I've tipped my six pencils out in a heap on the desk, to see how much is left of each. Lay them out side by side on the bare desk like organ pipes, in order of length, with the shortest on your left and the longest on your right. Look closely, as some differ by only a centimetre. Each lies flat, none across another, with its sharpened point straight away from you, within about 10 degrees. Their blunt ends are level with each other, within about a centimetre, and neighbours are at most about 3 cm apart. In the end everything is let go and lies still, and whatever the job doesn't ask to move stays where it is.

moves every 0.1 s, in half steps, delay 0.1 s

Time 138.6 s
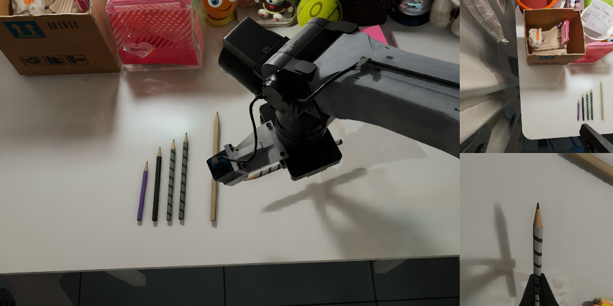C569 R512670311501600499464501593006 L411602323503588547600499496094

R500468500
R498468500
R498470502504500504500
R498478502
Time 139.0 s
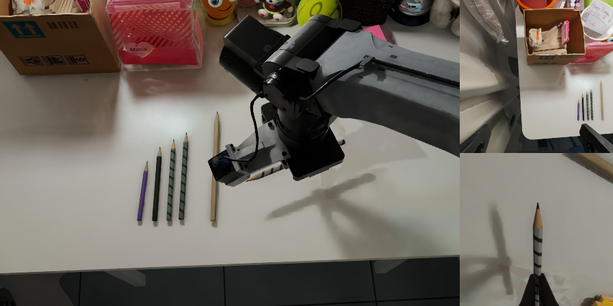C569 R512667311500600499464501593006 L411602323503588547600499496094

R500490502
hold
R500504500
hold
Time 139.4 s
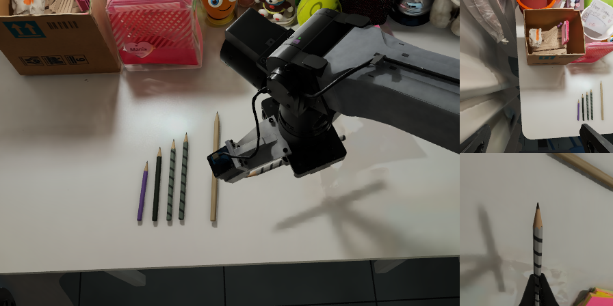C569 R512665311499600500464500593006 L411602323503588547600499496094

hold
R500504500
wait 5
R500504502500536500500
R500504502500572500500
R500504502500600500500
R500504500500616500500
R500504500500624500500
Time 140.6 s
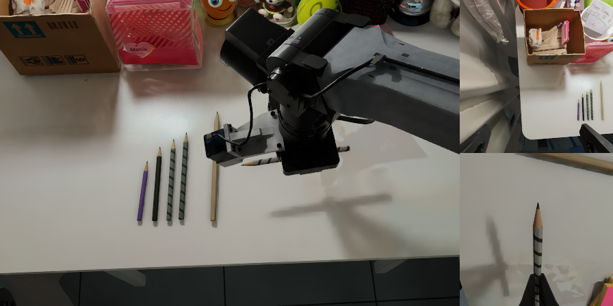C569 R512665311500600500493500600006 L411602323503588547600499496094

R500504500500628500500
R500504502500630500500
R502504502500630500500
R480504501500612500500
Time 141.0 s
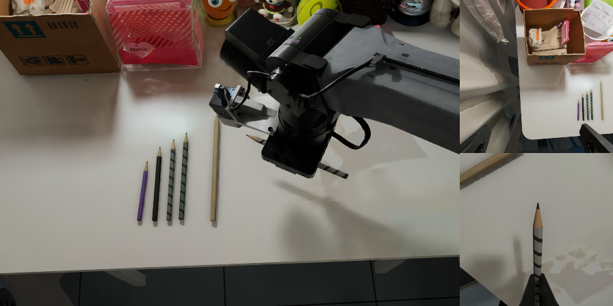C569 R512665311500600500557500582006 L411602323503588547600499496094

R456504501500594500500
R428504501500576498500
R412508498498564498500
R427512493498550496500
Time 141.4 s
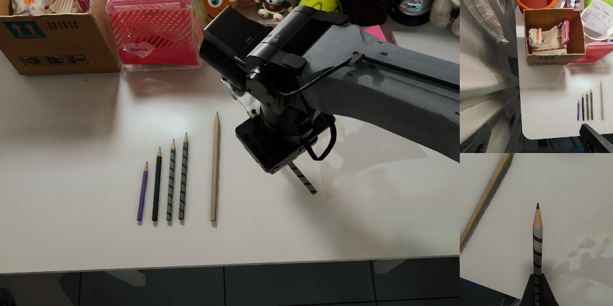C569 R502664312499600501585500553006 L411602323503588547600499496094

R433514490496548494500
R431514492496550494500
R436514494498544494500
R439522492496546494500
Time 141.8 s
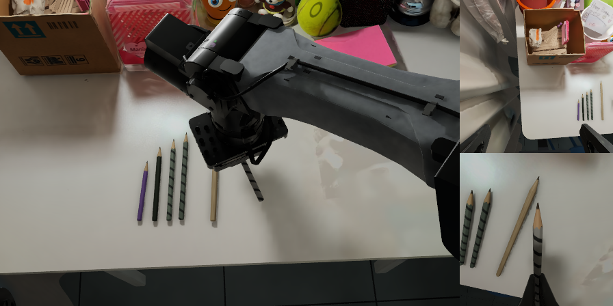C569 R489665312498600501594501534006 L411602323503588547600499496094

R449526489496544494500
R453528493496542494500
R461534490498544494500
R471534490498542492500
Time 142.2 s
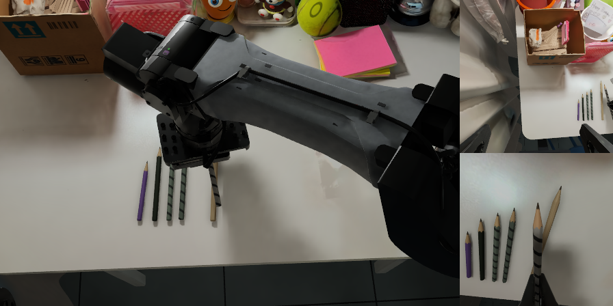C569 R481667311499600500599501514006 L411602323503588547600499496094

R479534491498540492500
R488528495498530494500
R496528496498518494500
R502528496500510496500
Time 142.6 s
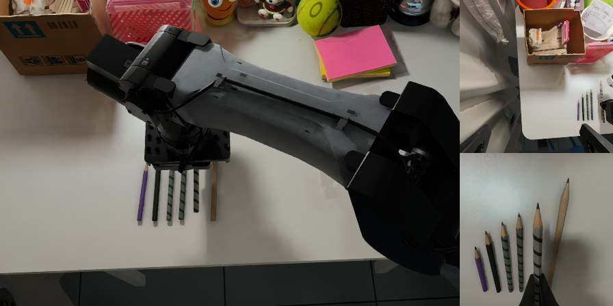C569 R478670311500600499600500499006 L411602323503588547600499496094

R500532496500506496500
R500534498
R502538496
R502542496
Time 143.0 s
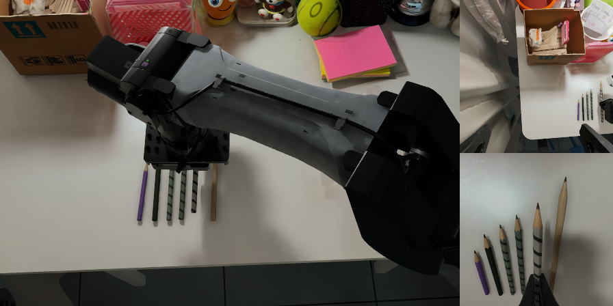C569 R477670311499600499600501496006 L411602323503588547600499496094

R504540496
R502534496
R502530496
R504530496
